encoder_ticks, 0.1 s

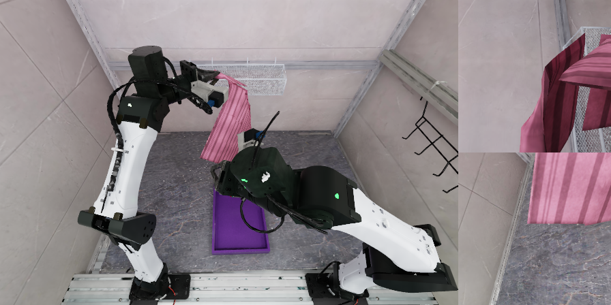R joints 72 98 125 -61 25 61, 204 84 418, 64 57 -51, 21 -77 -60, 45. L joints -14 106 135 -35 36 93, 449 102 538, 64 -76 -6, -5 4 -100, 11. Camera -51 68 801, 64 0 -77, -1 -100 0
2862,3168,3467,1348,2336,2738,45,1894,3259,3588,1655,2459,3106,11

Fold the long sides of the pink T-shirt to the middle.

2809,3125,3299,1579,2293,2711,46,1894,3260,3588,1655,2459,3106,0
